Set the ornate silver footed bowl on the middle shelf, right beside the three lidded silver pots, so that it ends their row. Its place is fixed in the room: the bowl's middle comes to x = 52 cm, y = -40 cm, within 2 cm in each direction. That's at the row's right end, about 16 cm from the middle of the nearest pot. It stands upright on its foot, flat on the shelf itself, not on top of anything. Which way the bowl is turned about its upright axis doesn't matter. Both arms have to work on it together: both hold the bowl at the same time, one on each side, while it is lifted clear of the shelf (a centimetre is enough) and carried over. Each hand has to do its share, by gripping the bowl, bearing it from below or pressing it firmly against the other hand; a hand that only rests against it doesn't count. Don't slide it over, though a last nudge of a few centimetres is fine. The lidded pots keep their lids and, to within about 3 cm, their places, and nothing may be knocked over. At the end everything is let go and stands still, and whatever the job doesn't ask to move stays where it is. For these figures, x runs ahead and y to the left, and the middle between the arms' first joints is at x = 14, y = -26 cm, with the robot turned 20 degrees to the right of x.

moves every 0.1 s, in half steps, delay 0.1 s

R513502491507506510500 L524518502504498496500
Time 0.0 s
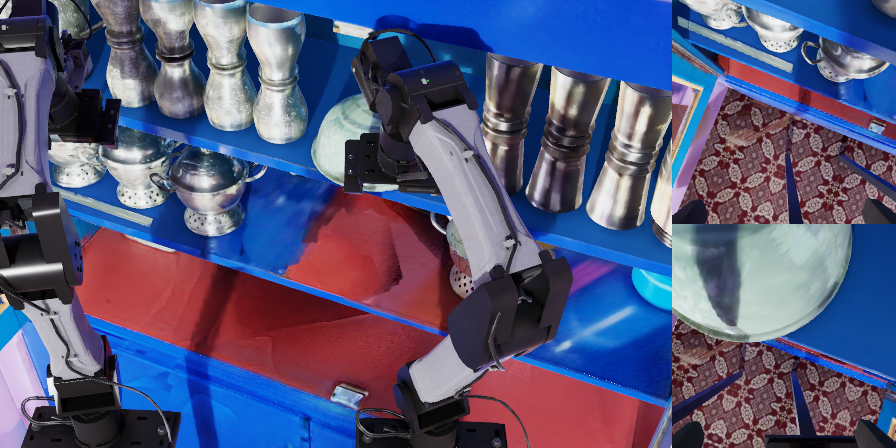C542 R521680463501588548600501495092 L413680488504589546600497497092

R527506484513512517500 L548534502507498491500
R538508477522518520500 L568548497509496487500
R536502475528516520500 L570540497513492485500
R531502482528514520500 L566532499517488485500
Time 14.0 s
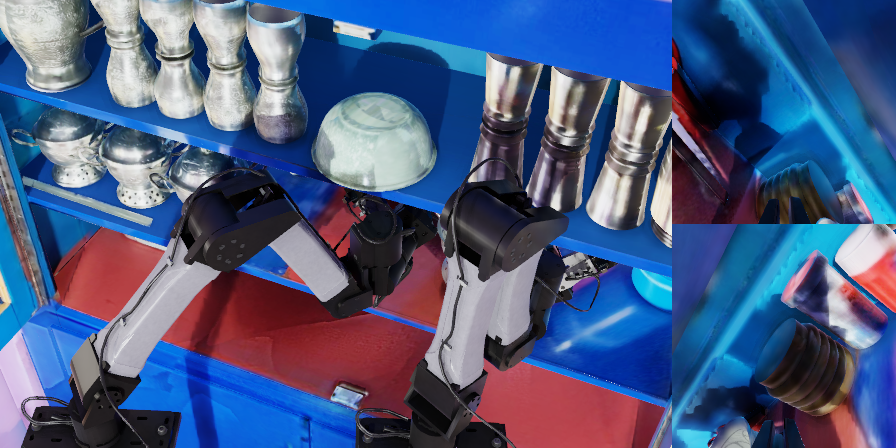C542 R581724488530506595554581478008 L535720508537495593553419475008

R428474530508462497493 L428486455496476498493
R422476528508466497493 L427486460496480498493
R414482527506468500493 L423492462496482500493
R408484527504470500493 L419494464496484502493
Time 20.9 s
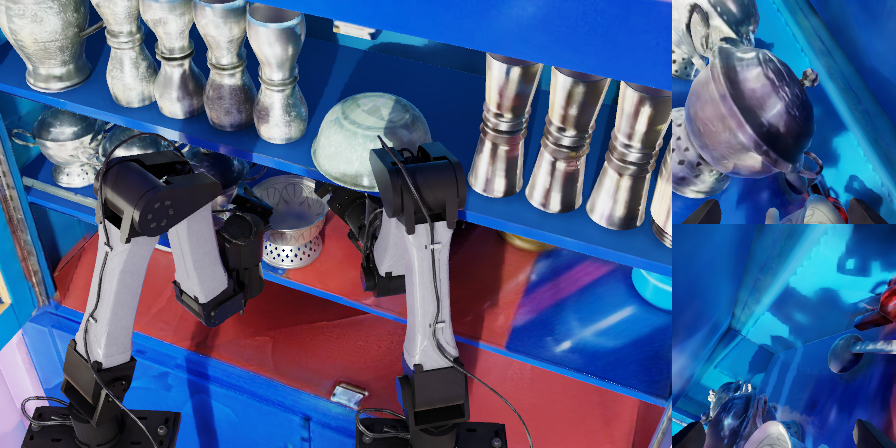C542 R502721525460496591551582526091 L460727511482503598555417513083

R584542465487514493500 L468462428506482500509
R563548463483512491500 L463460439508478499500
R547544464485510493500 L458470447506476502500
R544540467485510493500 L456478449502476504500
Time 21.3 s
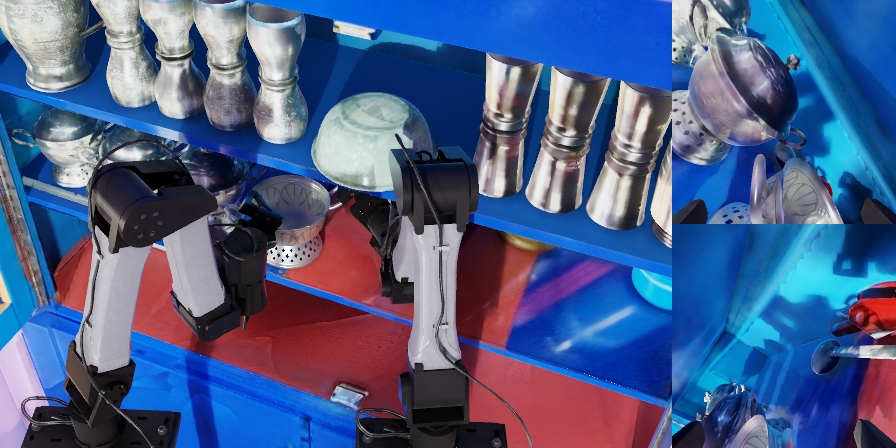C542 R510724521461500592552583522091 L463725502485502599555417510091

R546540470487512493500 L456476455502476504500
R544536475487512493500 L455474461502476504500
R540534477489512493500 L455480465502476506500
R540530477489512493500 L455486467500478506500
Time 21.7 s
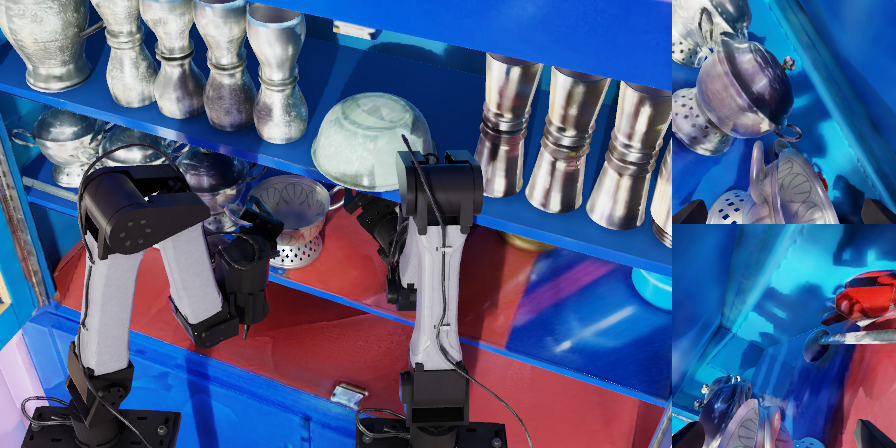C542 R512726518460503592551584520091 L463723497484502599554416510091

R540532479489514493500 L456486469500478506500
R540532477489514493500 L458484469500480506500
R537532481489514493500 L458486471502480506500
R535528483491514493500 L456488477503480508500
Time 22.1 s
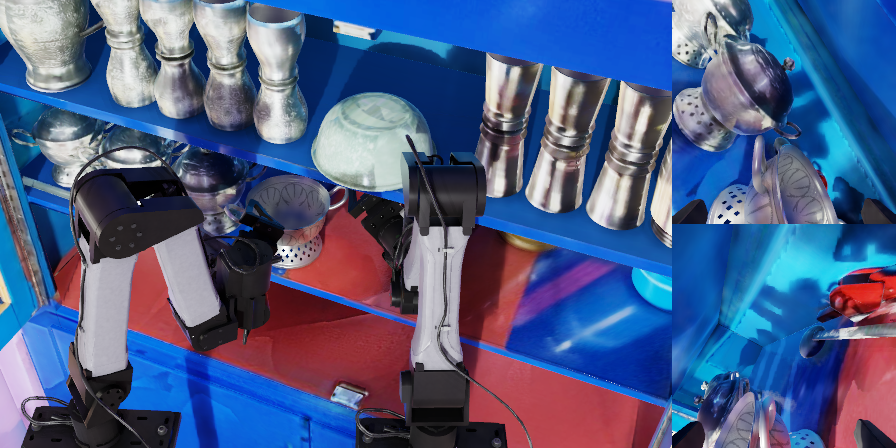C542 R514728516459505591551584518091 L464722495484502599554416511091

R533524487493514492500 L455488483502478506500
R531524488493514492500 L455488487502478506500
R531524488493514492500 L457488487502480506500
R531524490493516492500 L459488487502480506500
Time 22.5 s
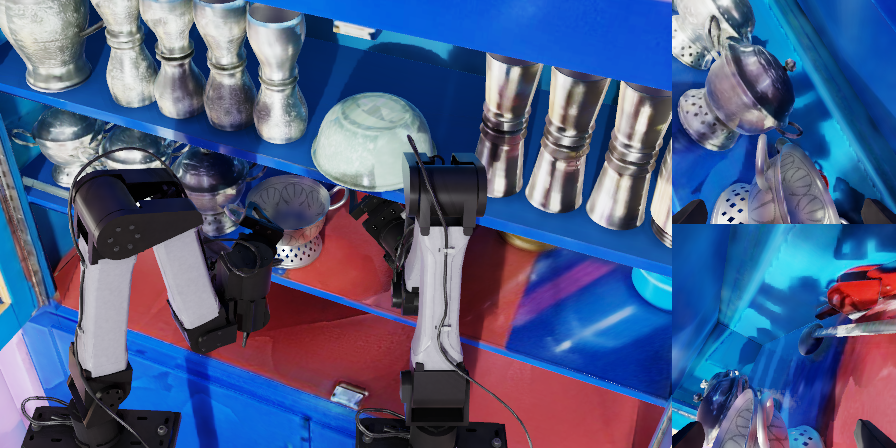C542 R514728516459505591551584518091 L463722494483502598554417511091

R533524489493516492500 L459488487502482506500
R533524489493516492500 L459488487502482506500
R533524489493516492500 L459488487502482506500
R533524489493516492500 L459488487502482506500
R533524489493516492500 L459486487502482506500
R528518494495514492500 L465484489502482504500
R522510498497512492500 L473484494504486500500
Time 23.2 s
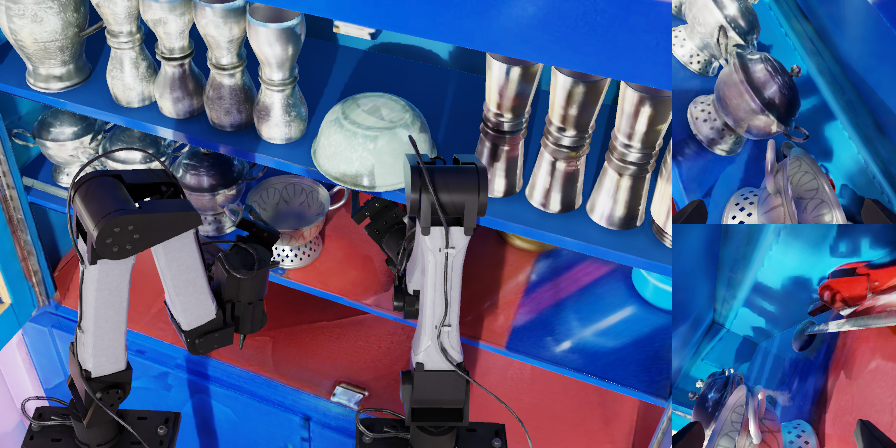C542 R516730514461508592552584515091 L461722493480502598555418513091

R514506501500508494500 L480488496502488502500
R512506501498506496500 L482492495502490502500
R510508501498506496500 L482492495502490502500
R510508499498506496500 L482492495502490502500
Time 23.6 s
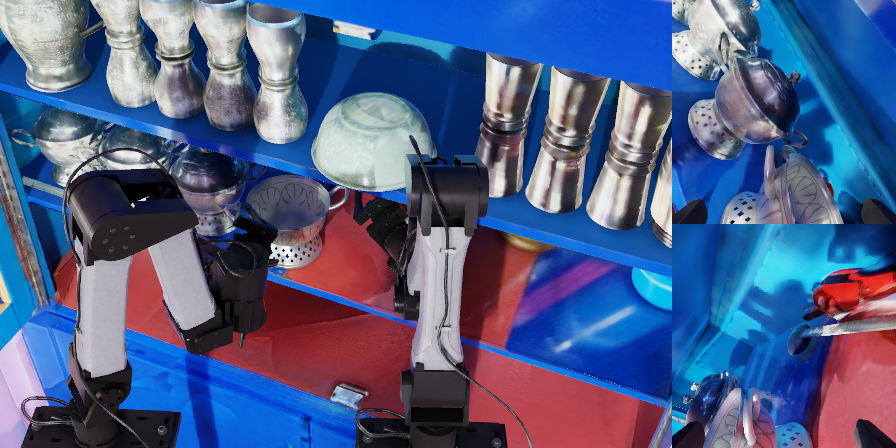C542 R517730514463508593554583515091 L460722493479502598555418513091

R508508499498504496500 L482492495502490502500
R508508499 L482492495502490502500
R508508499 L484492495502492500500
R506508500 L486494497502492500500
R506508500 L488494497502492500500
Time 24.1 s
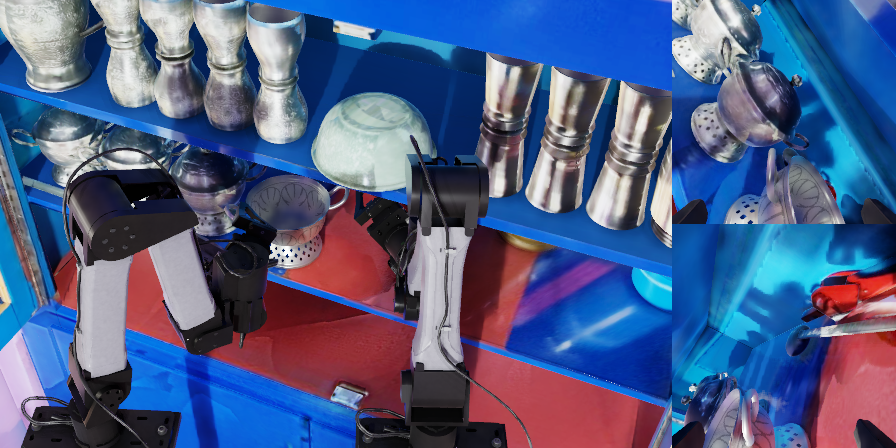C542 R517730514463508593554583514091 L459722493477501597556418514091

R506508500 L488492497502494500500
R506508500 L490492497502494500500
R506508500 L490492497502494500500
R506506500 L490494497502494500500
R504508500 L490492497502494498500
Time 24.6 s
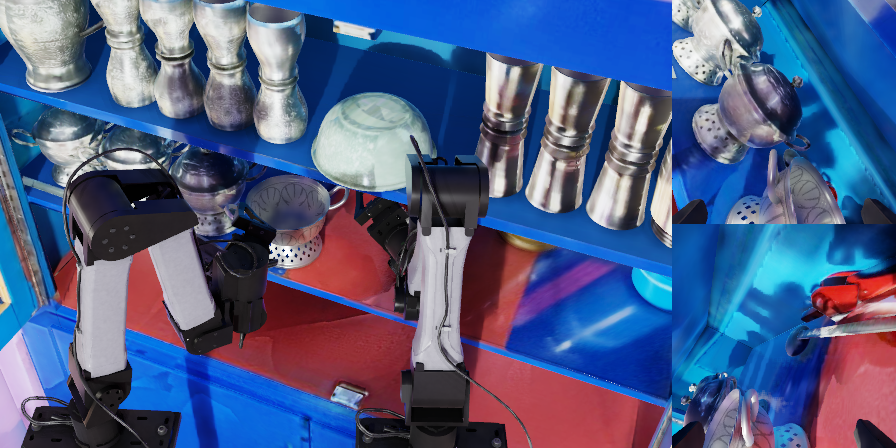C542 R517730514463508593554583515091 L459722493477501597556418514091

R504508500 L490492497502494498500
R504508500 L490494497502494498500
R504508500 L490494497
R504508500 L490494497
R504508500 L490494499
R504508500 L490494499
R504508500 L490494497
R504506500 L490494497
R502506500 L490494499
